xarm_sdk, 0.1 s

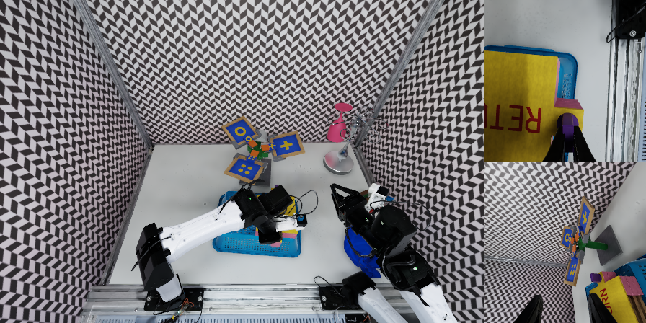R 236 -218 328, 92 34 -19, -7 -32 -95, 45. L 159 -47 188, 1 -39 -92, -100 -2 0, 9. Camera -107 58 905, 63 1 -78, -1 -100 -1
right.set_servo_cartesian([235.7, -218.3, 327.6, -101.1, -15.4, -66.7])
right.set_gripper_position(405)
left.set_servo_cartesian([159.3, -47.3, 187.6, -179.7, -22.9, -88.8])
left.set_gripper_position(83)

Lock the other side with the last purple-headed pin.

right.set_servo_cartesian([235.8, -218.4, 327.5, -101.2, -15.4, -66.8])
right.set_gripper_position(416)
left.set_servo_cartesian([158.4, -47.6, 186.5, -180.1, -22.4, -77.6])
left.set_gripper_position(0)
